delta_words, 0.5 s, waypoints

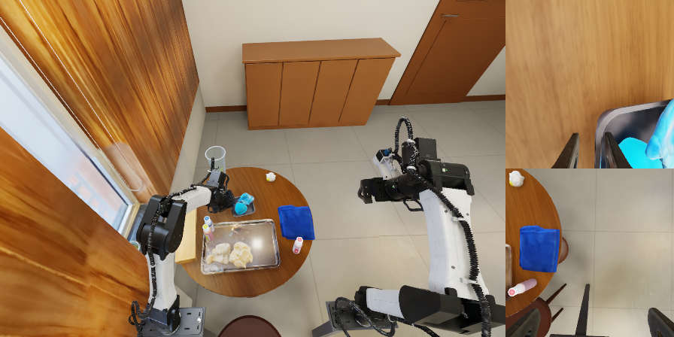R 365 560 384, -4 89 46, 100 1 6, 94. L -127 852 532, 28 90 33, 90 -37 23, 23. Camera 871, -2 75 66, 100 3 0

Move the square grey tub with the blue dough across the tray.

R right 0 open 1 L right 4 up 2 away 1 tipaway 0 close 23
